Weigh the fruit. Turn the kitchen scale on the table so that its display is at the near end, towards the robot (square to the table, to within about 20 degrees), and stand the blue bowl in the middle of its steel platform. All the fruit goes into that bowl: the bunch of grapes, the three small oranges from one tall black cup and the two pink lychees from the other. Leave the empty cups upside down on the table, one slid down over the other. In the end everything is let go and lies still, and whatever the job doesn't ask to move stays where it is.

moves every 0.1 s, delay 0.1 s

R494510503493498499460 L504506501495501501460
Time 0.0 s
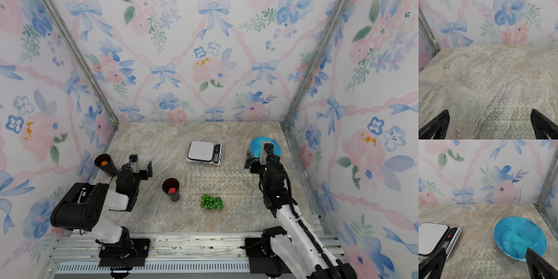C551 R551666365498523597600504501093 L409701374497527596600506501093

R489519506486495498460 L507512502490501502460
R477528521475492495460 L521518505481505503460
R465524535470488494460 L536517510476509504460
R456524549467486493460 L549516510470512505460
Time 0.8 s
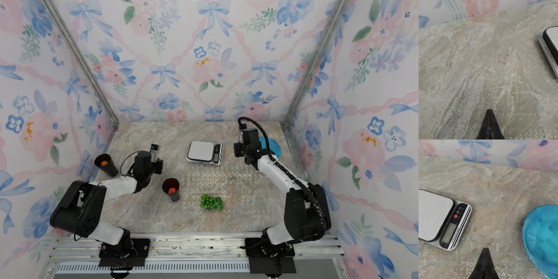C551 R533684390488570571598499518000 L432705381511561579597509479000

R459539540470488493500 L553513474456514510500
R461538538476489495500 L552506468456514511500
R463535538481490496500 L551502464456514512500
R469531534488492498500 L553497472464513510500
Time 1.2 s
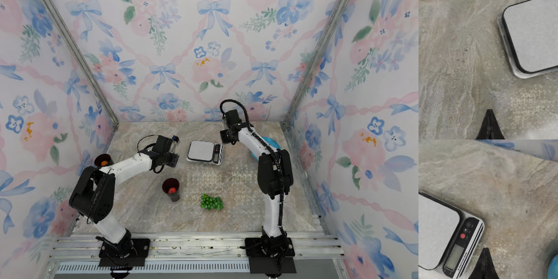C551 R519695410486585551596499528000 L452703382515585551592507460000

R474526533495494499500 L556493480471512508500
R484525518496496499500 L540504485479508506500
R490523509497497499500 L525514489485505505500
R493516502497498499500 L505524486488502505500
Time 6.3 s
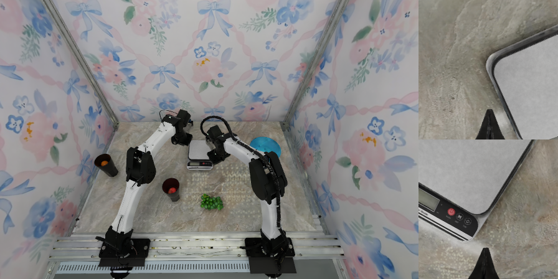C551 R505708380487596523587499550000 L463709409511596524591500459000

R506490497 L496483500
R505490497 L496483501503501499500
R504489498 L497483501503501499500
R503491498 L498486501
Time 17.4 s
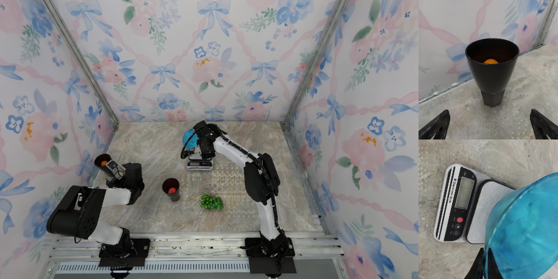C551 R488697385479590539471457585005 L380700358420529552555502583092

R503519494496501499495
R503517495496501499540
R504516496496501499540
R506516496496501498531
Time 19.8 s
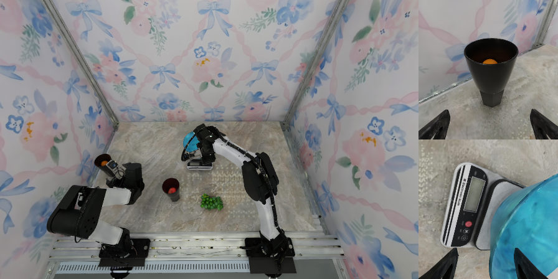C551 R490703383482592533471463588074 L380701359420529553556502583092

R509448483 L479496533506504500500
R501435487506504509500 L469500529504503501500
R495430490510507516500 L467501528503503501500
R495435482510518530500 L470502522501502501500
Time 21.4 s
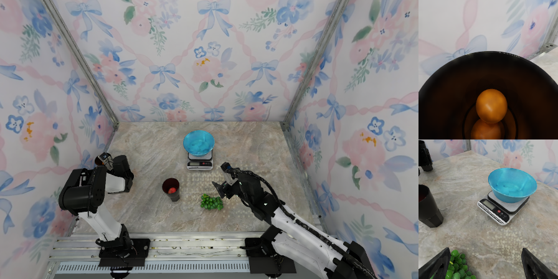C551 R508680342442544568575497566083 L364704370420532552556505583069

R497482504506503509500 L524457505500503498490
R498485503506502507500 L546464513500509496490
R498486503506501506500 L564473518498514495490
R498486503506501505500 L572481517496516495490
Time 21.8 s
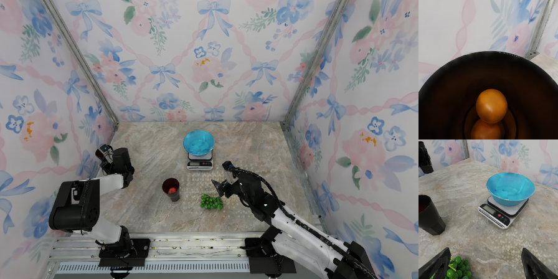C551 R507679343441540570577501564083 L373691375426533558563503578069

R498487502506500504500 L572485515495516495490
R499490502504500503500 L571483512495515495490
R500496501 L571480511495515494490
L573476510496515493490
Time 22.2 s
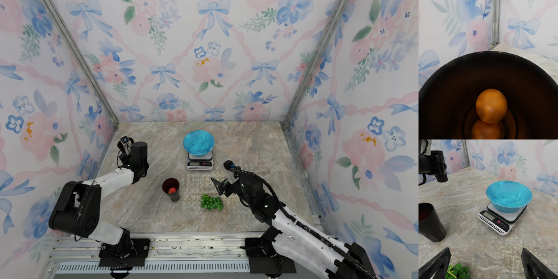C551 R507675343440534572577501564083 L399687383442540571578503562069

L575477508495516493490
L577480505494517491490
L578485503492517489490
L579488500491517486490
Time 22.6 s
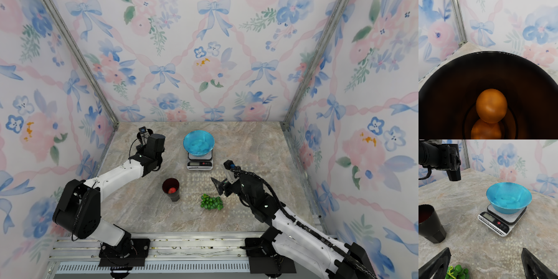C551 R507675343440534572577501564083 L424677388461545580589497545069

L580489499490516483490
L582491496488516478490
R499502499 L583494494487515475490
L584498492484514472490
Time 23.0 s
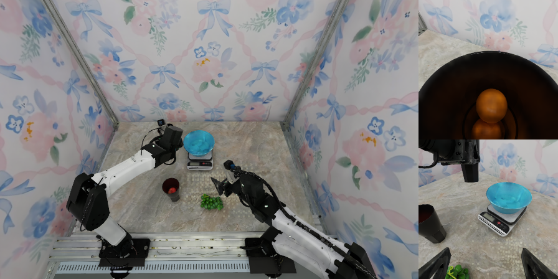C551 R507675343440534572577501564083 L451671390486556582595483528069

L585501492483513470490
L584505495483512471490
L583507497484511472490
L572512497486509478490
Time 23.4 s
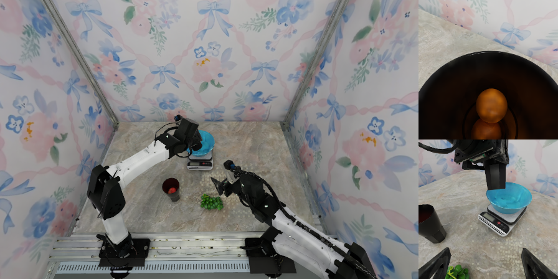C551 R507675343440534572577501564083 L477671392514566574590460519069

L561515496488507483490
L537510494492505489490
L520502495495502493490
L508494496498501495490
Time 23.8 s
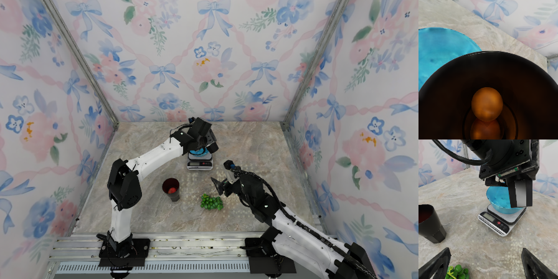C551 R507675343440534572577501564083 L494677392529571564585450518069

L505490498500500496490
L504492499501500497490
L504492499501500497490
L503492500
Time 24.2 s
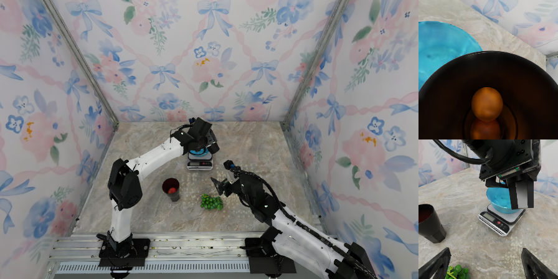C551 R507675343440534572577501564083 L495677391530572563584448519069

L503492500
L503493500
L502494500
L502495499
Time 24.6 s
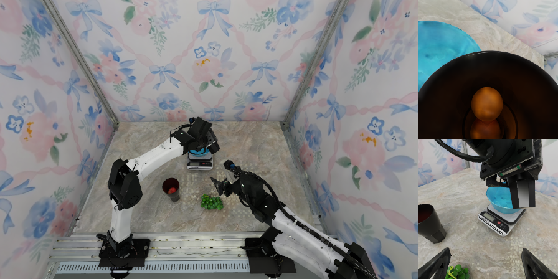C551 R507675343440534572577501564083 L495676391531571563583447519069

L501496500
L500496500
L500496500
L500496501
L500496500
L500497500
L499497500
L499497500
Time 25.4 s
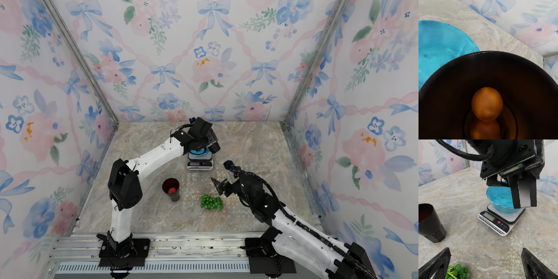C551 R507675343440534572577501564083 L496676391532571563583447518069

L499498500
L499498500
L499498499
L499498499
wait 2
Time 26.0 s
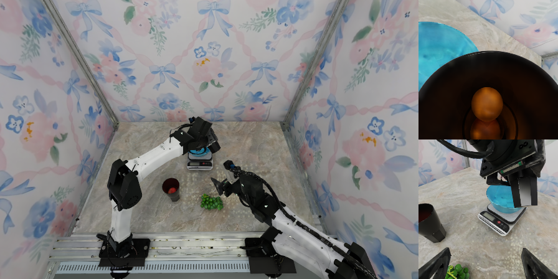C551 R507675343440534572577501564083 L496675391532570564582446518069

L500503500
L500503500
L500503500
L500505502497500499490
L501507505495500496490
L504513507489501488490
L509520508484502481490
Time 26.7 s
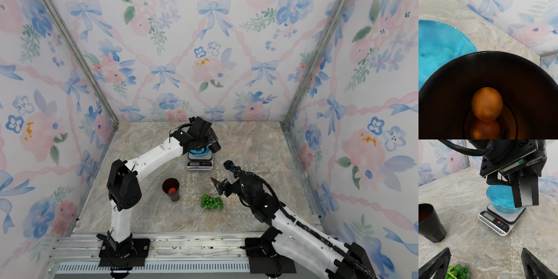C551 R507675343440534572577501564083 L497675391535570562581444518069

L505530509479501477490
L505538508475501476490
L503543504473502478490
L502545500473503480490
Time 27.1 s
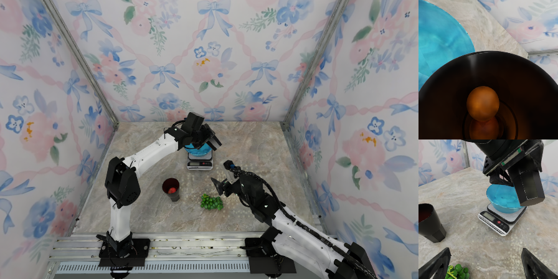C551 R507675343440534572577501564083 L496676394550569552567431527069

L501541498475503484490
L501534497479503486490
L502528498481503487490
L502526498482503488490
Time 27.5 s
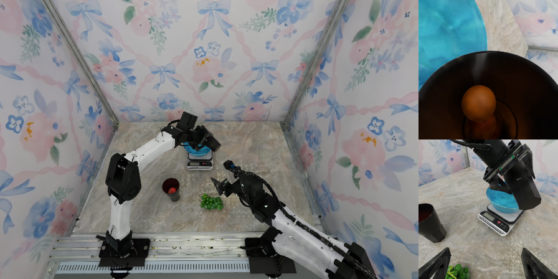C551 R507675343440534572577501564083 L495682395562568539555427540069

L501523500483503488490
L501520503483502488490
L500518503483502487490
L500517503483502487490
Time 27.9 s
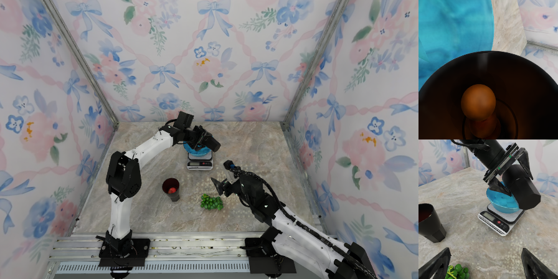C551 R507675343440534572577501564083 L494684395569565531547426548069

R496494505502499504500 L499514501482503487490
R491488511504498508500 L498513499480503487490
R489473529510499518500 L497508497478503486490
R489458544515501527500 L496505494475503486490
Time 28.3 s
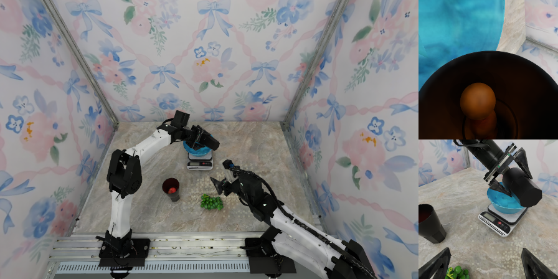C551 R506676345439533572577502564083 L493685397577560523539428557069

R495458557517503530500 L496503494478503490490
R498459560518503531500 L498502494483503493490
R502466559517502529500 L500495493487502496490
R503470557516501528500 L501489492489502498490
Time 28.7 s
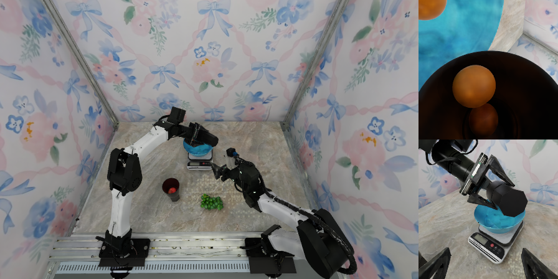C551 R506677364440518578580515558083 L492680397582554517532431564069

R501462542517499523500 L502483494492502498490
R498452529519498520500 L502482494493502498490
R496448512518497515500 L501496493492502499490
R496456506515498511500 L500508493490502500490
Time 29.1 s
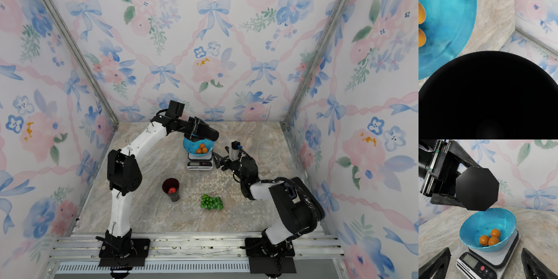C551 R508678377440504580578525557083 L492670398584552518530429563069

R497468503510499507500 L499514493490502500490
R498476503507499505500 L499514494491502500490
R498480504506500504500 L500514495491502499490
R498481504505500503500 L501513496492502499490
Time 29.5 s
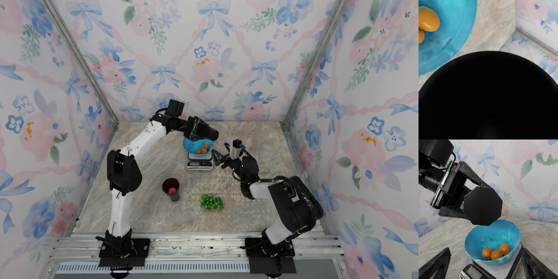C551 R508673377439496579576525560083 L492670397583553517531430565069

R498484504505500503500 L501513497493502499490
R500491502503500502500 L501512498495502500490
R500497501 L501508499496501500490
L500502500
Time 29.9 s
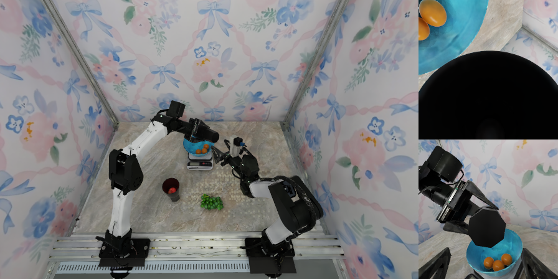C551 R507668378439490579575525561083 L493673396584553512532434568069

R500502500
R500502500 L499498501
L499499501
hold
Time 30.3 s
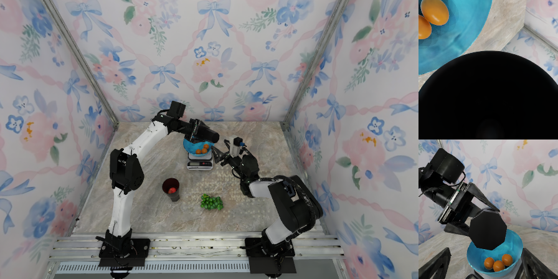C551 R507668378439490579575525561083 L493673396584553511532435569069

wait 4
R497508505497500498500
R495515509494501497500 L500500500
R487514519493501496500
R482513526494502496500
R479505528497502497500
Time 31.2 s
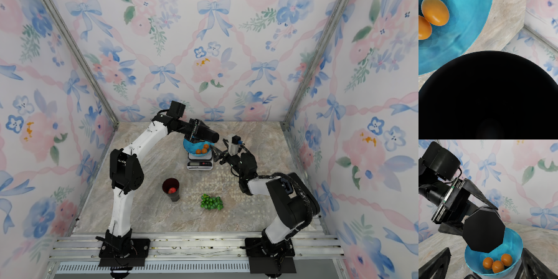C551 R505670382439493579575526561083 L493673396584553512532435569069

R480501526499502498500
R486499518
R490497512501502499500
R495500506500502498460
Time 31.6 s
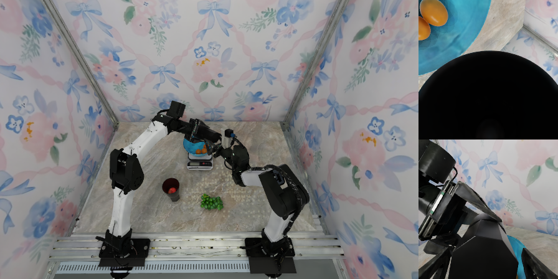C551 R498668389438493578575526561083 L493673396584553512531434569069

R498503503500502498460
R500503502500502498460
R499503501500501498460
R499503501500501498460
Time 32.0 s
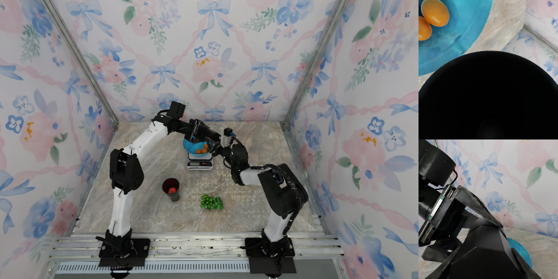C551 R498668390439493579575526561057 L493674396584553512531435569069

R499503501500501498460 L500498500
R499503501 L500498500500500500525
R499503501 L500499500500500500525
R499502501 L500499499500500500522
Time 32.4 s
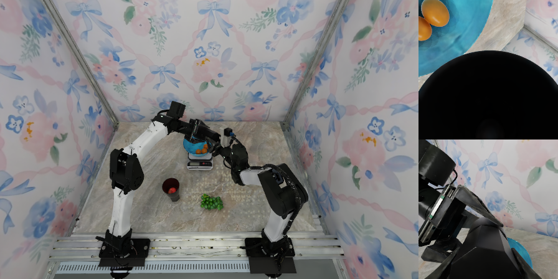C551 R498669390439493579575525561057 L493674396584553512531435569081

R500498501
R501494500 L493496494498502500500
R501493500 L486494490496503500500
R503494501499501501490 L473484487496503500500
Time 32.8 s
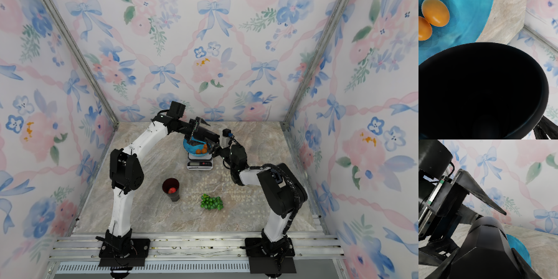C551 R497671390439496579576524560057 L492674396584553511532435569092

R506495502498502499490 L463473486498503500500
R523499508490507493490 L458467491504502501500
R540501513484511488490 L457466495508501502500
R559495515479516483490 L466478489521502512500
